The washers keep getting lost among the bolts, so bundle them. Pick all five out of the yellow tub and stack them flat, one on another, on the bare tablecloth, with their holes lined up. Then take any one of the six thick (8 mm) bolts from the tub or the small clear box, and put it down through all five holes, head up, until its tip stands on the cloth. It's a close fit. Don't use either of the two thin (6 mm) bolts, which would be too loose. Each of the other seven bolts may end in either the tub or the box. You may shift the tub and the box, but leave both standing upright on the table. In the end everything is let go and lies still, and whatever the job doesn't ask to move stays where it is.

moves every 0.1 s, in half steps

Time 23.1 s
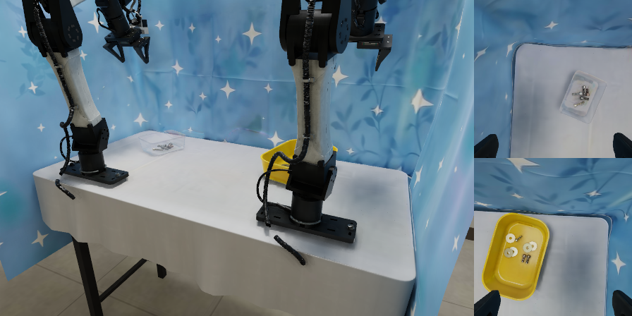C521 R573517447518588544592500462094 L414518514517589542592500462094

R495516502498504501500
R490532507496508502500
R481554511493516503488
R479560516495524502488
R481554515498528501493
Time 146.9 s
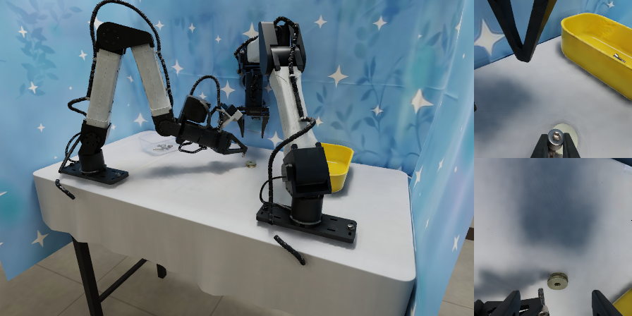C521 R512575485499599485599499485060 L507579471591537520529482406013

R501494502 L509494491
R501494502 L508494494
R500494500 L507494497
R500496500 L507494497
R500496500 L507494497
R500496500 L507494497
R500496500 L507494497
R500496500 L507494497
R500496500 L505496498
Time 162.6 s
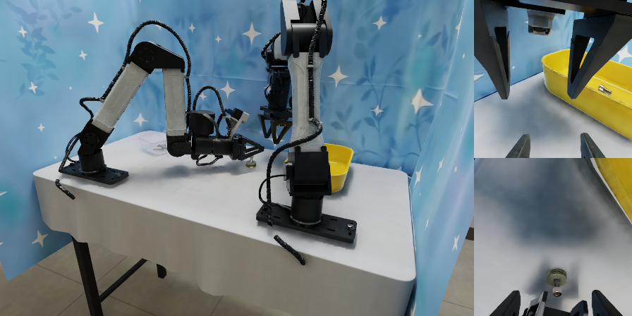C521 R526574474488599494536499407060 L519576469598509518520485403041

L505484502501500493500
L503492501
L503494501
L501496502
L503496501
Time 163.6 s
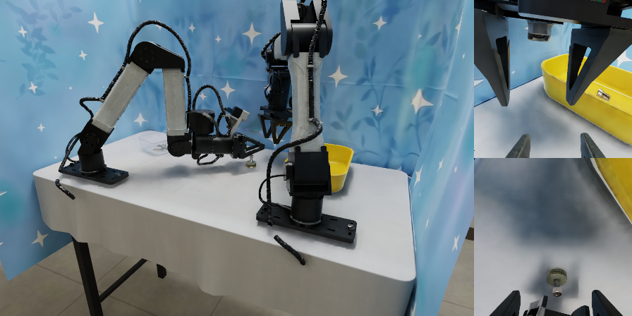C521 R526574474488599494536499407060 L519575469598508518519485403041

hold
hold
hold
hold
hold
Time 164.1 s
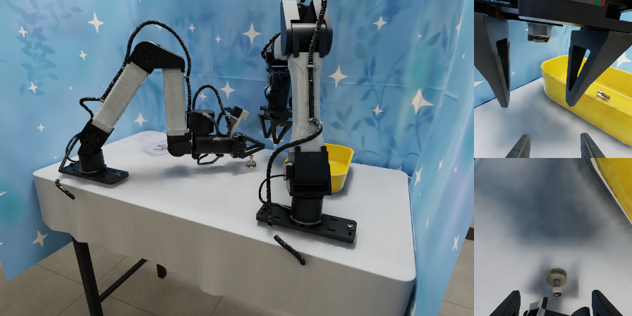C521 R526574474488599494536499407060 L519575469598507518519485403041

hold
hold
hold
hold
hold
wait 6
done
